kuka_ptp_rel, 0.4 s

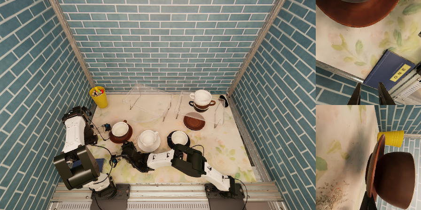R joints 75 139 90 25 40 -76, 261 257 71, 80 51 -31, 25 18 95, 3. L joints 25 85 72 -76 0 87, 229 414 147, 2 0 -100, -88 -48 -2, 26. Camera -132 57 892, 65 -1 -76, -1 -100 0

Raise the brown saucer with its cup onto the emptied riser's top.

R: PTP_REL {A1 -0.07, A2 0.04, A3 0.11, A4 -0.31, A5 -0.18, A6 -0.13}
R: GRIP(0.0)
L: GRIP(26.3)
